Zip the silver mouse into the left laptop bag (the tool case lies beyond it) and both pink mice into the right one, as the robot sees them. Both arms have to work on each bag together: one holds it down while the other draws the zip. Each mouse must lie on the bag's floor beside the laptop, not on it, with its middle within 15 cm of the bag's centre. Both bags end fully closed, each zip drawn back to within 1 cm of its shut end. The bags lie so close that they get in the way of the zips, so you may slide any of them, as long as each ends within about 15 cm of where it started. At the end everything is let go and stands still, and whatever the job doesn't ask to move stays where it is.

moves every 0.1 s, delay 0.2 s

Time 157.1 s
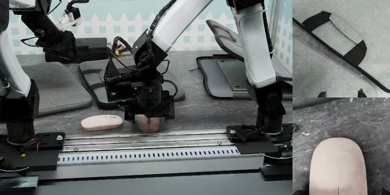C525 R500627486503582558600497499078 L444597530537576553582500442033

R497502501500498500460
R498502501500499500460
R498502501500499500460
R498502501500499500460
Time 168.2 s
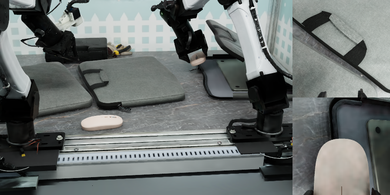C525 R545616588541576551590459489057 L444597530537576553582500442033

R498498504
R498499504
R498499503
R499500502
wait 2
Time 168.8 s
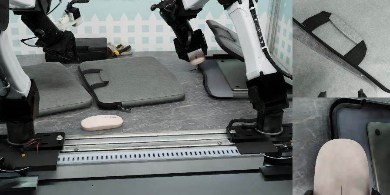C525 R544616589541575552590459489057 L444597530537576553582500442033

R507503503
R515505506
R523507508
R528510507
R531512506
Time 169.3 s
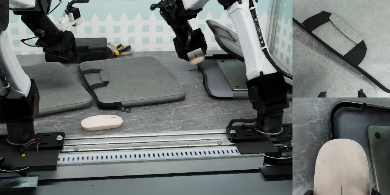C525 R545615590540574554590459489057 L444597530537576553582500442033

R528512506
R516514502498498502490
R507518499498497503490
R501521496497497503490
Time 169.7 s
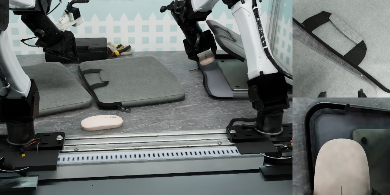C525 R554617593543573553589457487057 L444597530537576553582500442033

R500522495497498503490
R500524495496498503490
R500526494496499502490
R501522494496499502490
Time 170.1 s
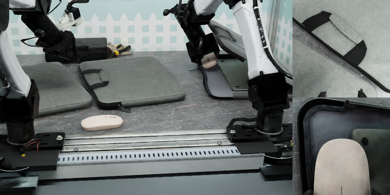C525 R556621594542574553590457489057 L444597530537576553582500442033

R500518494497499503490
R500510496498499503514
R499503498499499503514
R498502498499499503513
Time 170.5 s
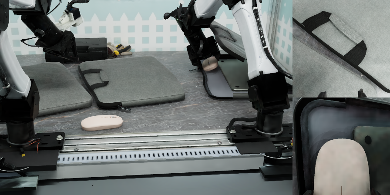C525 R557623594543574553589457488057 L444597530537576553582500442033

R493504498499498505500
R491494495499497505500
R490483493499497505500
R483479492498498505500
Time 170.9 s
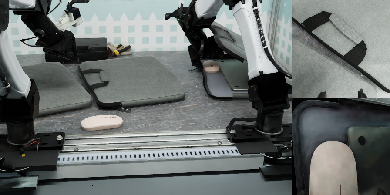C525 R559623594545572553588455487069 L444597530537576553582500442033

R476476491499498505500
R469474491500498506500
R464477488501499506500
R459481485500499506500
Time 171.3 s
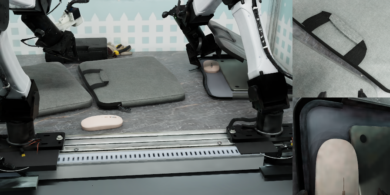C525 R555619593545573552588454489070 L444597530537576553582500442033

R460483483500500505500
R470482475499501504500
R478483466498501503500
R477481448494492504500
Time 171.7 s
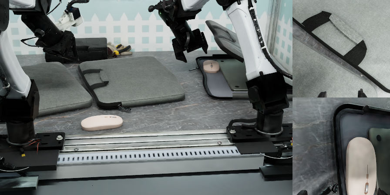C525 R542615590540574555590457492070 L444597530537576553582500442033

R472474433492484507500
R466473423490474509508
R460476422487466511508
R459485421485460511505
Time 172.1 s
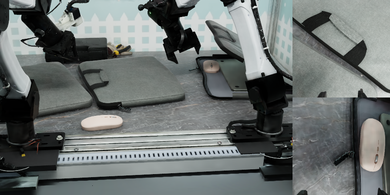C525 R533611576533577555591459503072 L444597530537576553582500442033

R458493421483456511500
R457497420483453511500
R456497421484452511500
R456497421485450511500
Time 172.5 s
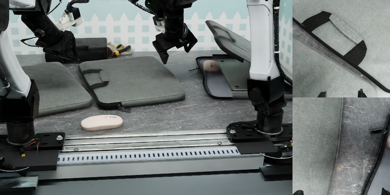C525 R521604553505585553586469541078 L444597530537576553582500442033

R457497421486450512500
R458499420487450512500
R459500420487449512500
R458501419488449513500
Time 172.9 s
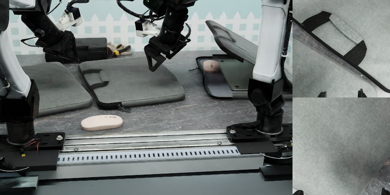C525 R507603529473590535554484583078 L444597530537576553582500442033

R459501418488449514500
R458505416489450515500
R457508415489452516500
R464516430490463513500
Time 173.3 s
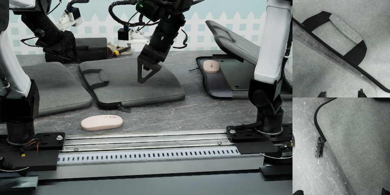C525 R495604511456589512516494599078 L444597530537576553582500442033

R472525446491475509500
R485520468493486506500
R493509481494493505500
R497500488495496504500
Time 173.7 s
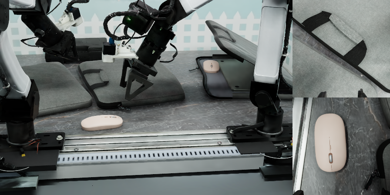C525 R484610493448585491481499598078 L444597530537576553582500442033

R499499489495496503500
R502500489495497502500
R503501488494497501500
R503501488494497501500
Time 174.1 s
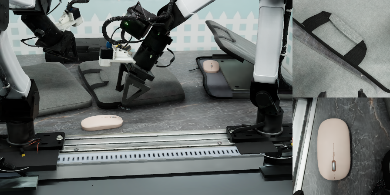C525 R482611492445583490479498598078 L444597530537576553582500442033

R504501488494497501500
R504501488494497501500
R504501488494497501500
R504501488494497501500
R504502488494497501500
R504501489495497501500
R503499492496498501500
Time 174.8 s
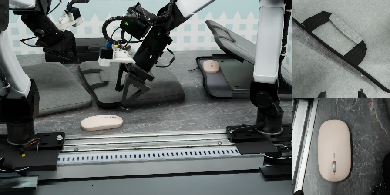C525 R482611491445583488478500598078 L444597530537576553582500442033

R501497494497498501500
R501497495
R501497496
R501498496
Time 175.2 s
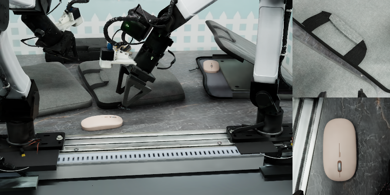C525 R483612490445583486478502597078 L444597530537576553582500442033

R501498496
R501498497
R501498497
R501498496
R501498497
R501498497
R501498497
R493508494
R484518492
R476528491499498500500
R473533491
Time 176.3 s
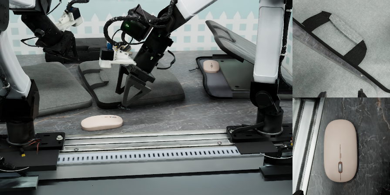C525 R482612489445582485477502597078 L444597530537576553582500442033

R474527495
R474518499500501504500
R474513502501502505500
R474512502501502505500
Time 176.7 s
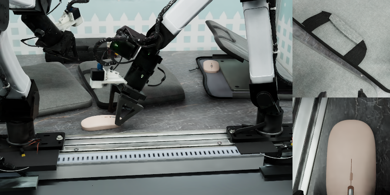C525 R477624485449584482473505596078 L444597530537576553582500442033

R479507502501502504500
R485501502501502503500
R493501503500502501460
R495501503500502500460
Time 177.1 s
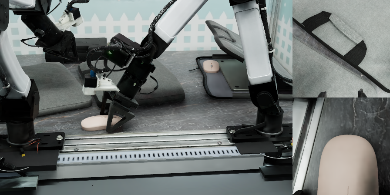C525 R471628485445582482473503596078 L444597530537576553582500442033

R495501503500501500460
R496501503500502499460
R496501502500501499460
R496501502500501499460
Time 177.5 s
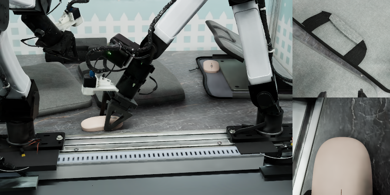C525 R470628485445582482473503596057 L444597530537576553582500442033

R497487502
R497472502
R504462508501504499490
R510453514501507499490
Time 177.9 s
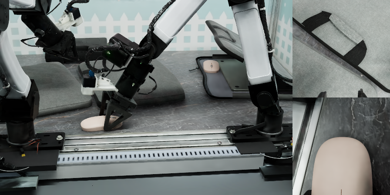C525 R470628485447583482473504596057 L444597530537576553582500442033

R527453528503520495490
R539458540504532490490
R550469549505542487490
R555479551506547484490
